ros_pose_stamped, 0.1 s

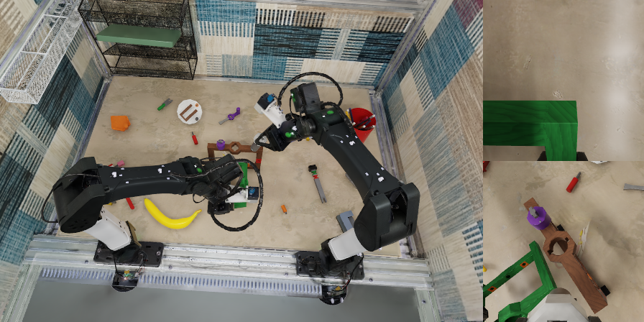R 306 -77 227, 22 66 -72, 81 -54 -25, 36. L 143 5 89, 3 -38 -93, -100 -2 -2, 14. Camera -184 -28 946, 49 1 -87, 6 -100 2
right_pose: {position: {x: 0.3058, y: -0.0774, z: 0.2274}, orientation: {x: -0.837, y: -0.397, z: -0.259, w: 0.274}}
right_gripper: {position: 0.0360}
left_pose: {position: {x: 0.1431, y: 0.0053, z: 0.0892}, orientation: {x: 0.701, y: -0.687, z: 0.144, w: 0.128}}
left_gripper: {position: 0.0139}

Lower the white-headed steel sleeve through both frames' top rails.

right_pose: {position: {x: 0.3026, y: -0.0820, z: 0.2336}, orientation: {x: -0.840, y: -0.401, z: -0.247, w: 0.271}}
right_gripper: {position: 0.0000}
left_pose: {position: {x: 0.1466, y: 0.0054, z: 0.0731}, orientation: {x: 0.699, y: -0.689, z: 0.138, w: 0.136}}
left_gripper: {position: 0.0000}
